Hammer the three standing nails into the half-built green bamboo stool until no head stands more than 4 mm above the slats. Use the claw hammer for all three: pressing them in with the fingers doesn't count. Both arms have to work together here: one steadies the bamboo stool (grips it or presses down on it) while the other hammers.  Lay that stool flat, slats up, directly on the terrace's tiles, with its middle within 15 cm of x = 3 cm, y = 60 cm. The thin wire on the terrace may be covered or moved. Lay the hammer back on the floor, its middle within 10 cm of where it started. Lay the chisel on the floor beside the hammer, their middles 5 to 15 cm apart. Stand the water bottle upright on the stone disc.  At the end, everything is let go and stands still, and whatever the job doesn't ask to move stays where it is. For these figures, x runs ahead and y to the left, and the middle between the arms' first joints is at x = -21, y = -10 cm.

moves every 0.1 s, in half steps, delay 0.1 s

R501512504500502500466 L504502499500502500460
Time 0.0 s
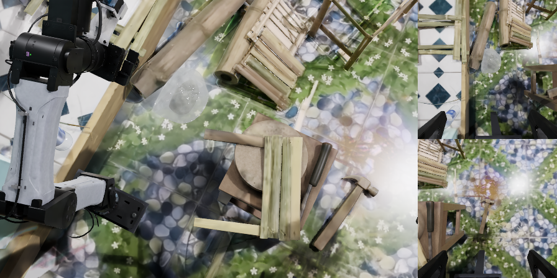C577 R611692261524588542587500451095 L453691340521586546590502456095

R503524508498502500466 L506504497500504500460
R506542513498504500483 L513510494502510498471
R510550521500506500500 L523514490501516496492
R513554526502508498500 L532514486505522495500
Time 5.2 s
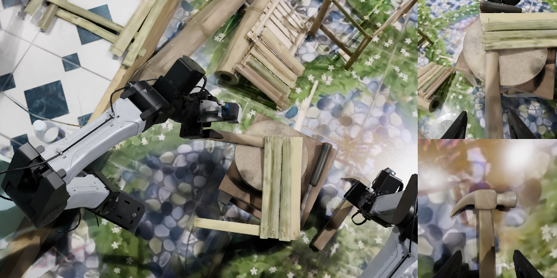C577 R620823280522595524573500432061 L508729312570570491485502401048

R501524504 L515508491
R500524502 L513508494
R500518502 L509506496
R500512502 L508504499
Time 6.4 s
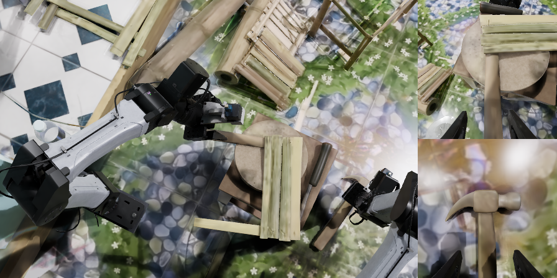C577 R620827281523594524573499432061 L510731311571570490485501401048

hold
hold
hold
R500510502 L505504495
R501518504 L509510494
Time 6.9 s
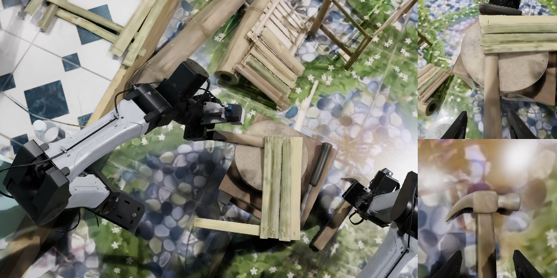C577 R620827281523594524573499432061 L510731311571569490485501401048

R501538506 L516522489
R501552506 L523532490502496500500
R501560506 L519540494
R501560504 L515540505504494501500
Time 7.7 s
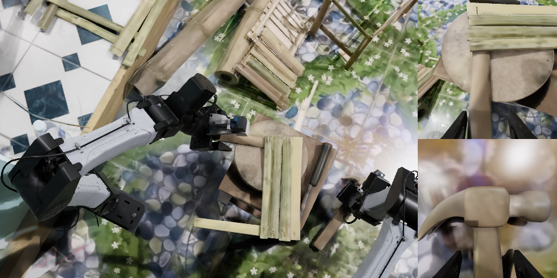C577 R620841282523595523573499432061 L513740306571569487484498401048

R503506504502500500460 L503510514506496501460
R500504500502500500460 L503504514506496501460
R499504496500500500460 L500504512506496501472
R499504496500500500473 L500504510504496501474
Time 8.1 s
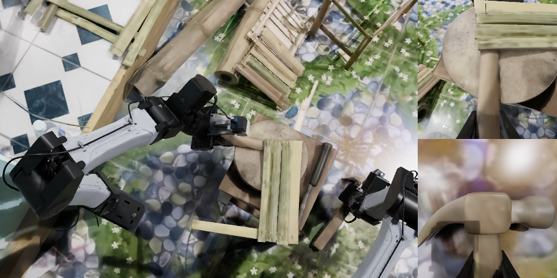C577 R620842283523594524573499432027 L514741307572569488484500401027

R499504496500500500473 L500504510505496503474
R499504496500500500473 L499504508505496503474
R499498496 L499504508
R500492498 L498504509
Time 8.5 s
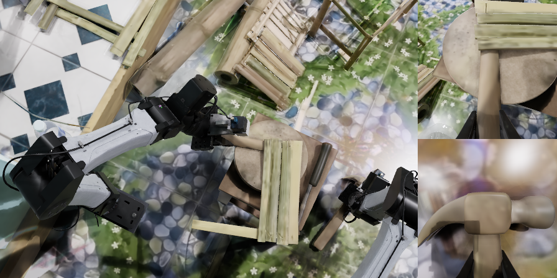C577 R620842283523594524573499432027 L514741307572569489485500401027

R500462498 L498502509502498502490
R500432500 L497502507500498502490
R503406506 L499502506
R513382536509498502490 L499502504498498502490
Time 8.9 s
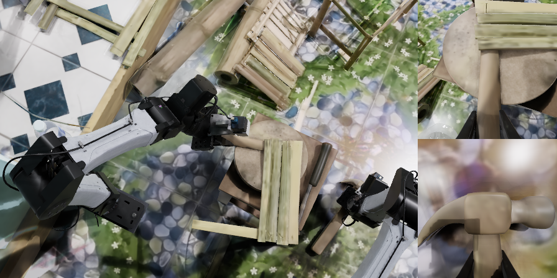C577 R616840275520596518573498432027 L514741307572569489485500401027

R526366577523498502490 L499500504
R532388584526498499490 L499500504
R522392573525496504490 L500500502497500505490
R513422548517498505490
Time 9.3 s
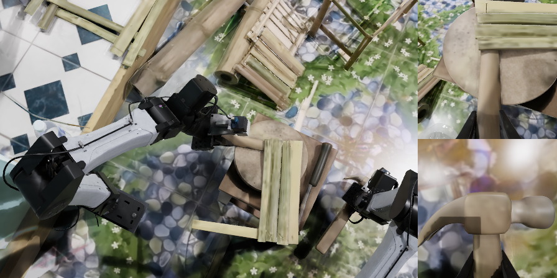C577 R618827283519595524574502432027 L514741307572569489485500401027

R502414546517494513490
R501398563523492516490 L495500497
R502380577530492519490 L495500497494500503490
R506366586534492518490 L495500497494500503490
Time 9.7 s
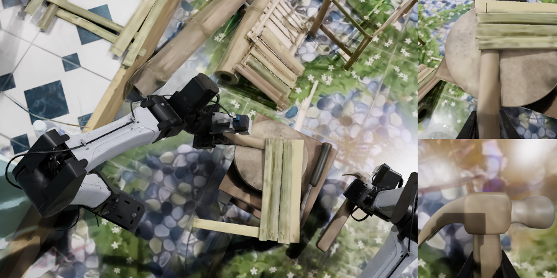C577 R615820285509596526575511434027 L515741308571569489485500401027

R505362584536490520490 L495500495492500503490
R503362581535490522490 L495502495492500501490
R504382568532492517490 L495502495492500501490
R499380563532490517490 L495502497492500501490
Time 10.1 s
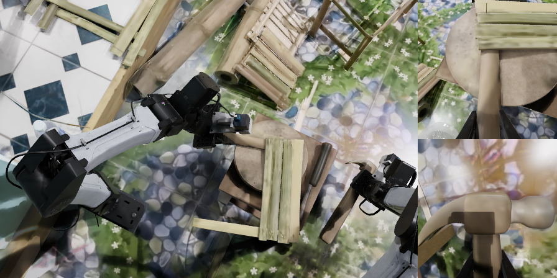C577 R613807292499594535574524438027 L514741308571570489485499401027

R495372560532490517490 L495502497492500501490
R493358562534488520490 L497502494492500503490
R501366563535490514490 L497502494494500503490
R504360564537490514490 L497502494
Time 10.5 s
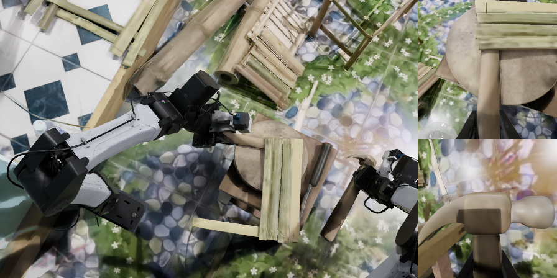C577 R610798295489591539573535441027 L514740308570570487485497401027

R499356559539488515490 L497504496
R490346555538488517490 L499502496
R495366550535488512490 L499502496
R499382549534490508490
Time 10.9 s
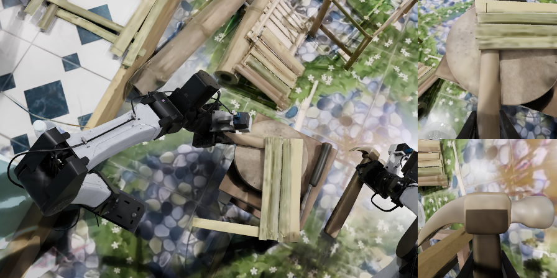C577 R608787298481587545571544444027 L514740308570570487485496401027

R496378545536490510490
R488362543537488514490
R484340544542486517490
R490354547541488511490
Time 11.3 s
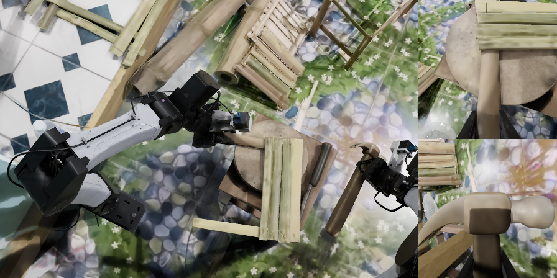C577 R605779298475584548568551448027 L514740308570570487485496401027

R496372545538490507490
R491372538536490510490
R480358534537488515490
R472336536542486519490
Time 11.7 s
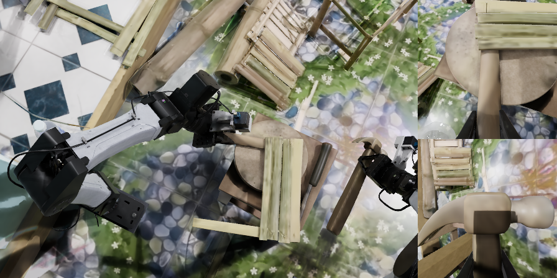C577 R603772300469580551566557451027 L514740308570570487485496401027

R483346538543488514490
R489364539541490511490
R481366532539490513490
R468356526540488517490
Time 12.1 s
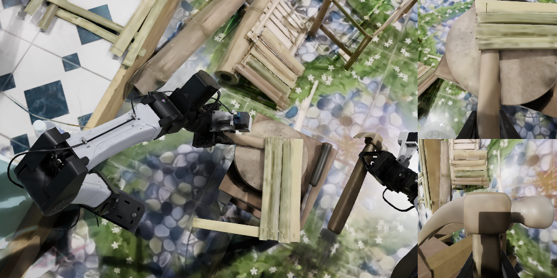C577 R600763301464574556564564457027 L514740308570570487485496401027

R474362525539490515490
R467346529544488516490
R470362526541488513490
R457358522540486519490
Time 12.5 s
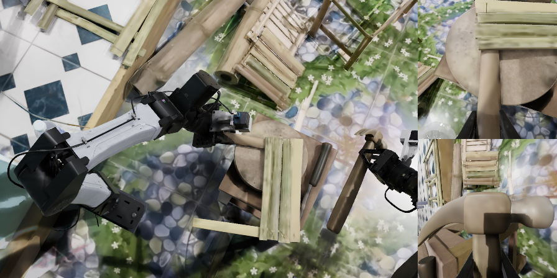C577 R597754302459569560560570461027 L514740308570570487485496401027

R448348518543484523490
R455362519540484519490
R450360515540482519490
R439360513541480523490
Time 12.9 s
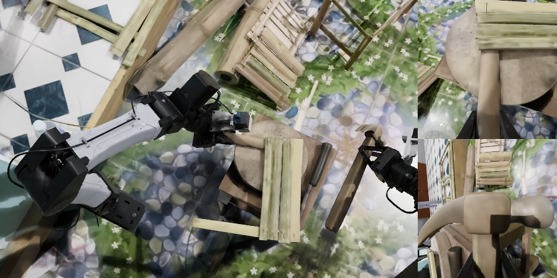C577 R593746303453562563555576466027 L514740308570570487485496401027

R426350509542478527490
R437362510540480521490
R446374506538482517490
R439382501537480522490
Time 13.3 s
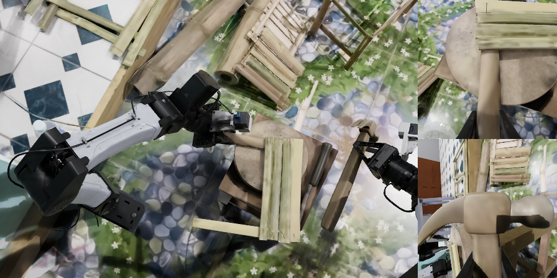C577 R587737304446554565549583472027 L514740308570570487485496401027

R427380499536478528490
R410376498536474532490
R402370498539470534490
R404372495539468534490
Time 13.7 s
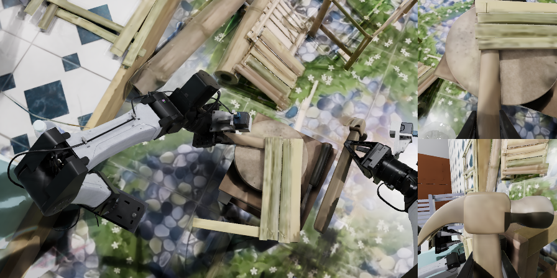C577 R577733303437546562539588474027 L514740308570570487485496401027

R407376491536468532490
R410380486534468532490
R411382480532466533490
R412382474532464533490
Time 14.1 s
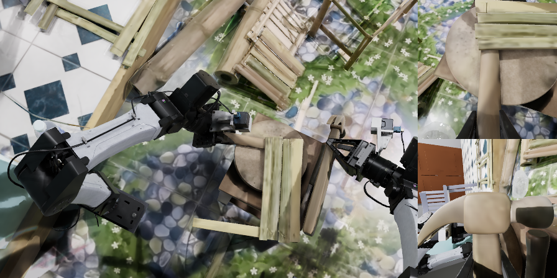C577 R565728303426536557528593477027 L514740308570570487485496401027

R415382467532464533490
R438390471533470524490
R443392468533470522490
R449394467532470521490
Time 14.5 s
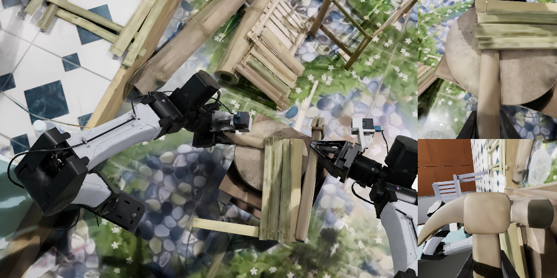C577 R556724300418527551518596478027 L514740308570570487485496401027

R446400463532468519490
R455406466533472514490
R461408466533472514490
R467412465533474512490
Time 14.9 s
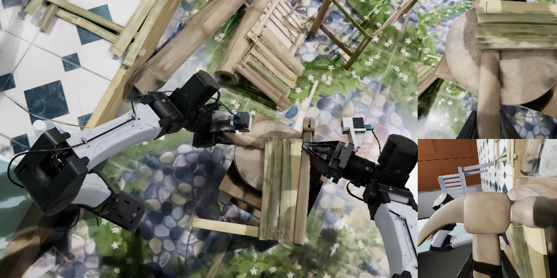C577 R550721298414523546514597478027 L514741308570570487485496401027

R467412465533474512490
R467414463533476512490
R467414463532476510490
R469414463532476510490
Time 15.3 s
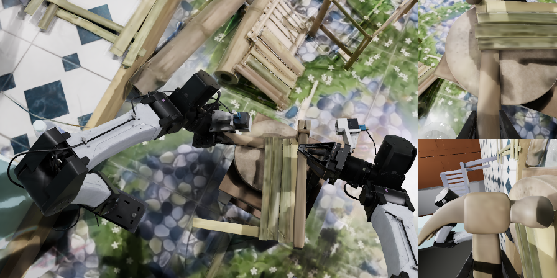C577 R547720297412520543511597477027 L514741308570570487485496401027

R471414467532474510490
R476416468532476510490
R480420471532480508490
R485422472534482506490
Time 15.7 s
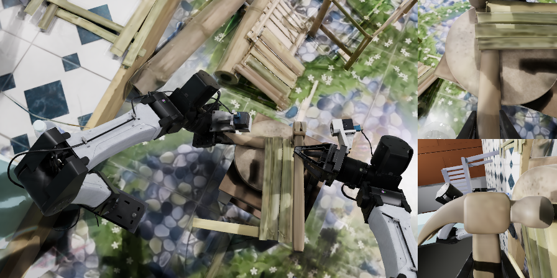C577 R546719296410518540509597477027 L514741308570570487485496401027

R485424472534482506490
R485424472534482506490
R485426472534482506490
R487430472531482504490
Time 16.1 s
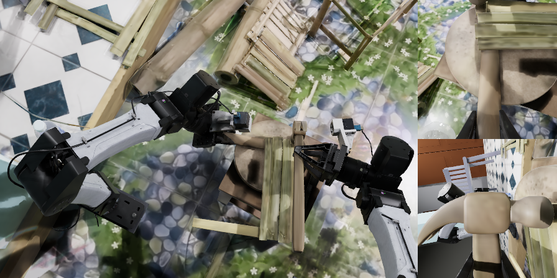C577 R545716295410515540508598482027 L514741308570570487485496401027

R490448477523484504490
R493470485513488504490
R497488496504494501490
R500494502
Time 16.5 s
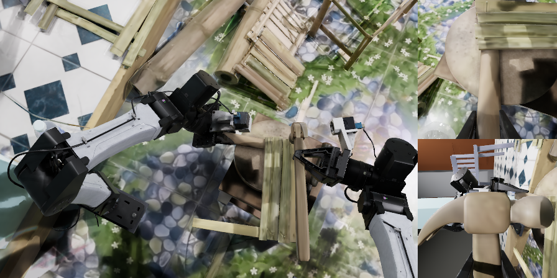C577 R543710292407509535507599492027 L514741308570570487485496401027

R501496506
R503502504
R500504502
R500506502
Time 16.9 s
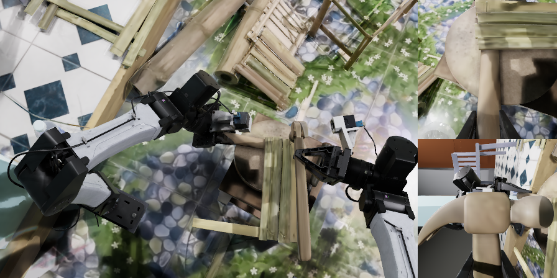C577 R544709292407509534508599494027 L514741308570570486485496401027

R501504504
R501504504
R501504504
R510518500500504500490
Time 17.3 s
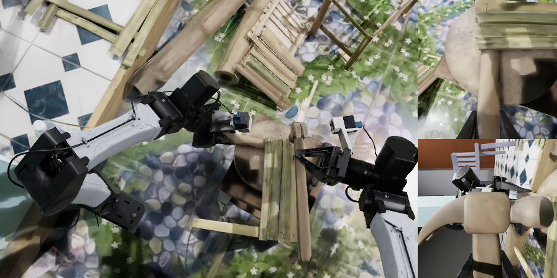C577 R543709292406510534508599493027 L514741308570570486485496401027

R520532496500508500490
R518558497500508500490
R513582496496506501490
R514596499480508504490
R516600501467510506490
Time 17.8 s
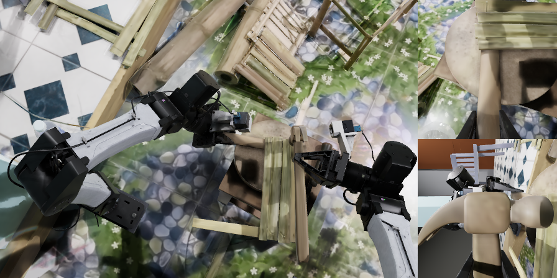C577 R544717291407510535507599491027 L514741308570570486485496401027

R520598500457514508490
R522610500443518509490
R520608498442520507490
R516606497440522505490
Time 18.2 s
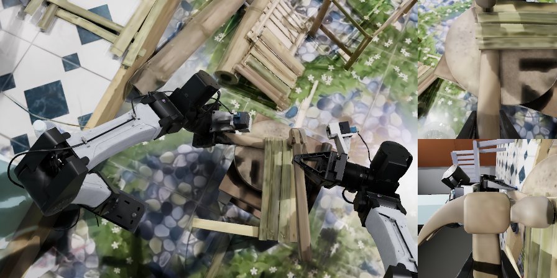C577 R545719291405505531503600493027 L514741308570570486485496401027

R510564498455520500490
R506524499471518495490
R504484499484516493490
R500448500502512489490
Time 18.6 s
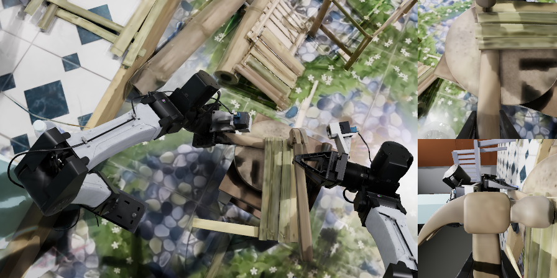C577 R545719291406507534504599490027 L514741308570570486485496401027

R502478502507508493490
R502516502509506494490
R504562499489508498490
R506590497470510501490
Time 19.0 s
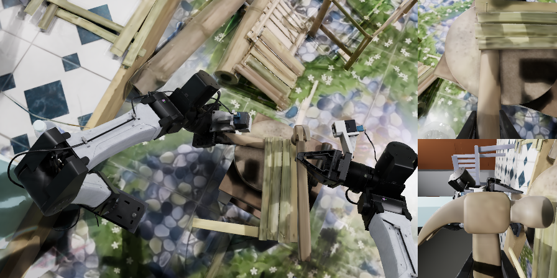C577 R546715291407508536507600494027 L514741308570570486485496401027

R510600498456514504490
R511602496450514505490
R513618494438518507490
R513640494424522508490
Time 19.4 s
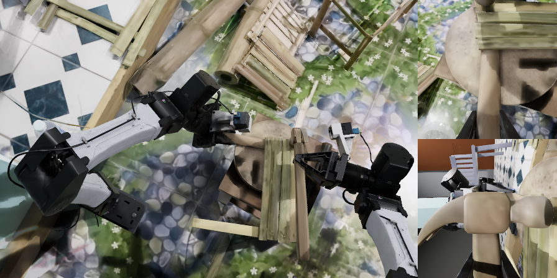C577 R546719291406507534505600493027 L514741308570570486485496401027

R511636492422524506490
R511630492423524504490
R508586490441522501490
R504554491455520498490
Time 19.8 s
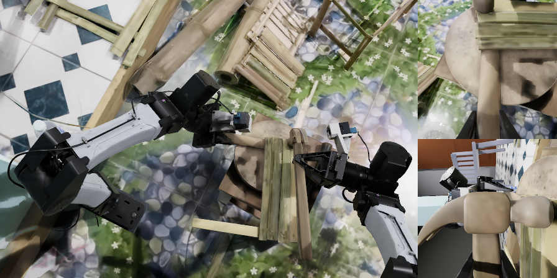C577 R546721292406506533503600491027 L514741308570570486485496401027

R502522491469516496490
R501492492481514495490
R501464496497508494490
R498436498515502493490
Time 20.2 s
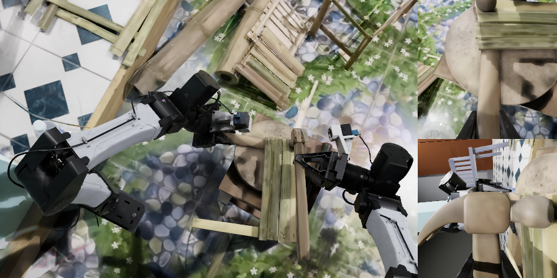C577 R546720291407510536505599485027 L514741308570570486485496401027

R498442500517500495490
R498462498515500495490
R499488496506502497490
hold
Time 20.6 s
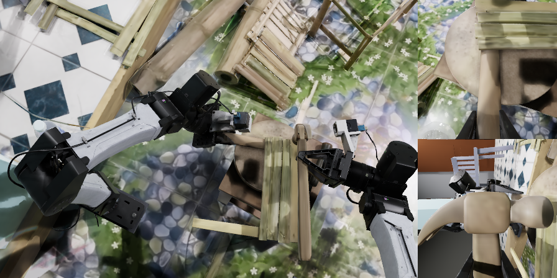C577 R546713292407509537507599492027 L514741308570570486485496401027

hold
hold
hold
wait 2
R500506498
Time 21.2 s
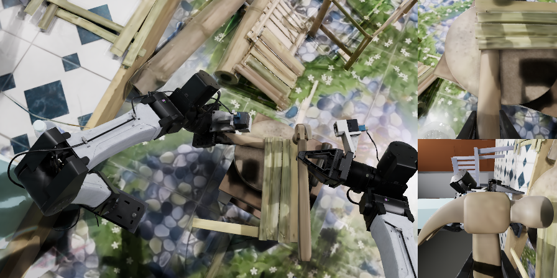C577 R546712292408509537507600493027 L514741308570570486485496401027

R500506498
R500506498
hold
hold
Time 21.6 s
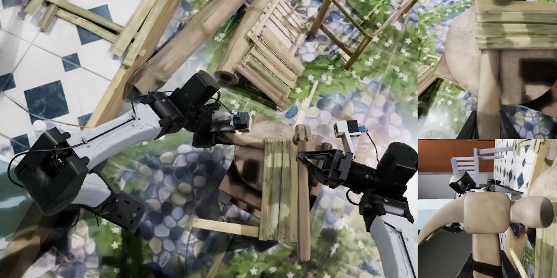C577 R546713292408510538507599492027 L514741308570570486485495401027

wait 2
R502500498
R503500495
R503526495
R503552495
R506572497486504503490
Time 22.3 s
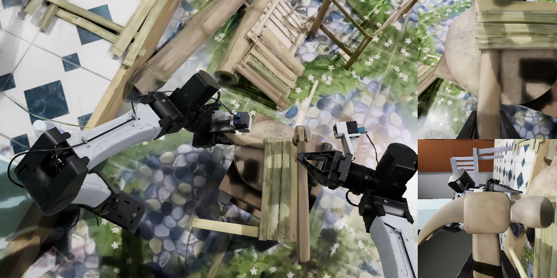C577 R546715290408510538508599492027 L514741308570570486485495401027

R509582502474506505490
R512584508465510507490
R514584508459512508490
R516602507447516508490
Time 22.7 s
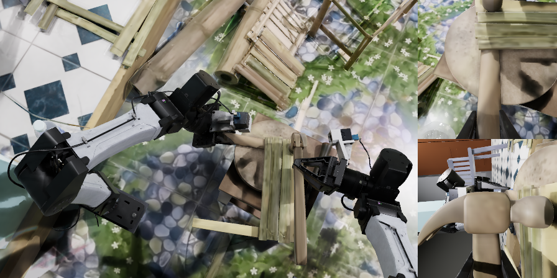C577 R546721289407510537506599488027 L514741308570570486485496401027

R517624505433518510490
R515620505432520506490
R513616506432522504490
R508582509443522498490
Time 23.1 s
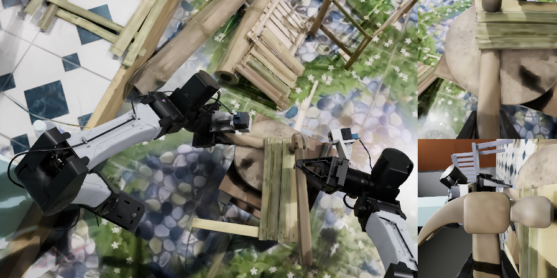C577 R547722289406506534502599490027 L514741308570570487485496401027

R506548509457520496490
R504518509469516496490
R500488510482512493490
R498460511499506494490
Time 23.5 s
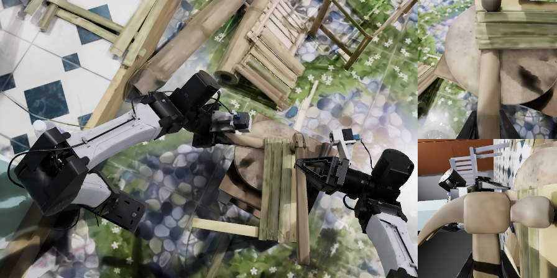C577 R547721290408510538505599486027 L514741308570570487485496401027

R496430511515498495490
R498436511518496497490
R500452510514496497490
R501476506506498499490
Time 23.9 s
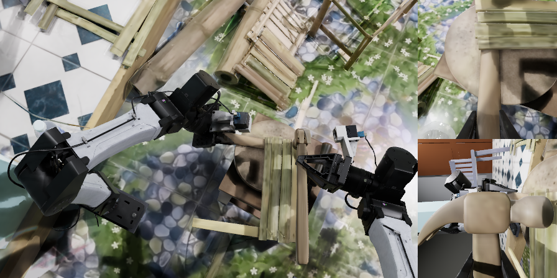C577 R546714290409510539508599492027 L514741308570570487485496401027

R501490504
R501490504
R501488506
R501488506
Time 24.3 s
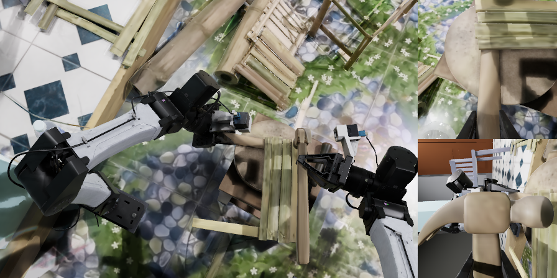C577 R546714290408511539507599490027 L514741308570570486485496401027

R501490504
R500494502
R498500500
R498500498
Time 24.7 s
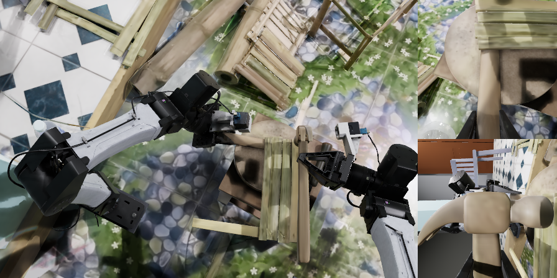C577 R546713291408511539508599492027 L514741308570570486485495401027

R498492498 L491488506495498497490
R497482496 L482476513491498494490
R493468493 L472474511491486494490
R490454490 L469472510497474492490
R488450488 L472474505502464491490
R490456488500498502490 L477474510504458491490
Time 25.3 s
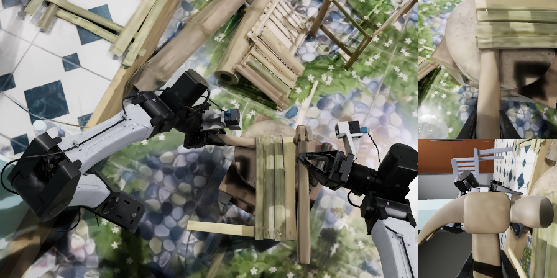C577 R545708290408510538508599494027 L506741306569571487494488401027

R490472488 L485472519508452488490
R490486488494498503490 L490472524510450488490
R488492488494496501490 L491472528510448490490
R487496486496496501490 L489470530510446490490
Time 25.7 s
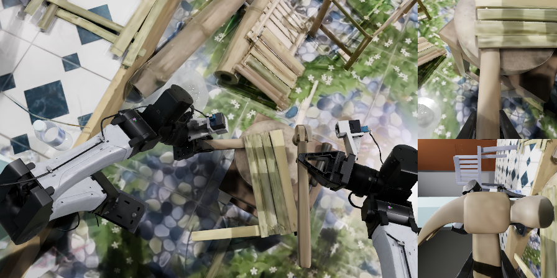C577 R544704289407509537508600494027 L500741303570572501514488402027

R487496484 L488470533512444488490
R489494484500496500490 L486470533512442488490
R489494482 L486468533512442488490
R487498482498496500490 L484466533510440488490
